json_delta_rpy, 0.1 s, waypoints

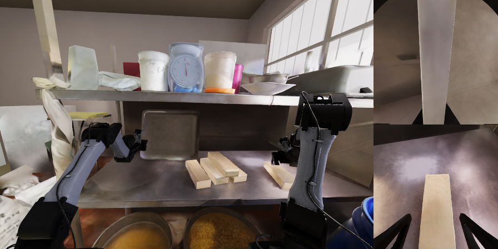R 372 -568 90, 68 -14 -72, -21 -98 -1, 92. L 653 250 123, 94 -33 7, -33 -94 0, 5. Camera -249 -4 424, 98 -5 -19, -5 -100 2

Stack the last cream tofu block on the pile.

{"right": {"position": {"x": -1.9, "y": 0.1, "z": -2.1}, "rotation": {"roll": 0.3, "pitch": 0.2, "yaw": -0.2}, "grip": 1.00}, "left": {"position": {"x": -1.4, "y": 0.1, "z": 5.9}, "rotation": {"roll": -0.4, "pitch": -2.1, "yaw": 0.3}, "grip": 0.00}}
